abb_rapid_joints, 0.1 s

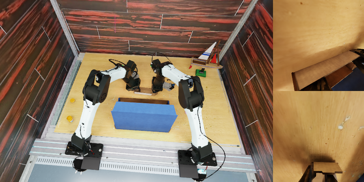R joints 25 137 113 -62 -8 116, 421 -76 20, 0 14 -99, -100 -1 0, 22. L joints -24 134 101 -42 30 -28, 418 30 15, -1 -53 -85, 1 -85 53, 0. Camera -159 16 883, 55 3 -84, 7 -100 1
T_ROB_R: MoveAbsJ [25.4,137.2,112.9,-61.6,-7.7,115.7], vmax, fine, tool0;
T_ROB_R: g_MoveTo 22.2;
T_ROB_L: MoveAbsJ [-24.0,134.3,100.5,-42.3,29.5,-28.1], vmax, fine, tool0;
T_ROB_L: g_MoveTo 0.0;

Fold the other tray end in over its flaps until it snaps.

T_ROB_R: MoveAbsJ [26.2,137.6,114.4,-62.9,-8.3,115.6], vmax, fine, tool0;
T_ROB_R: g_MoveTo 13.8;
T_ROB_L: MoveAbsJ [-24.3,136.8,99.9,-42.9,27.4,-27.9], vmax, fine, tool0;
